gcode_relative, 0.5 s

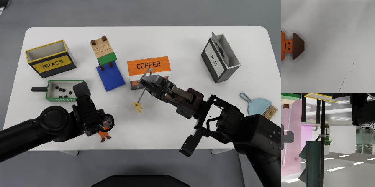R 399 -8 303, 49 87 1, -1 0 100, 35. L 318 159 8, 0 0 -100, 43 -91 0, 49. Camera 145 8 848, 37 -1 -93, 0 -100 1

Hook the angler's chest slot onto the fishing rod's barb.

T1 G91 G1 X0.0 Y0.0 Z0.0 A0.0 B0.0 C0.0 S23.6
T2 G91 G1 X-0.8 Y-0.6 Z23.7 A-0.1 B-0.2 C-0.1 S38.4
